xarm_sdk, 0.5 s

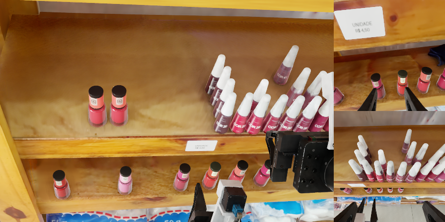R 276 -270 307, 84 2 -54, 1 -100 -1, 95. L 305 -183 100, 100 -4 -9, -4 -100 -8, 40. Camera 0 -7 704, 63 -15 -77, -10 -99 11
right.set_servo_cartesian([276.3, -270.0, 306.6, -178.7, -57.6, -0.3])
right.set_gripper_position(849)
left.set_servo_cartesian([305.2, -182.6, 100.3, -137.8, -82.9, -44.5])
left.set_gripper_position(363)

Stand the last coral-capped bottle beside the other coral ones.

right.set_servo_cartesian([276.4, -270.0, 306.7, -178.7, -57.7, -0.3])
right.set_gripper_position(850)
left.set_servo_cartesian([326.1, -270.4, 63.7, -162.2, -85.7, -18.2])
left.set_gripper_position(376)
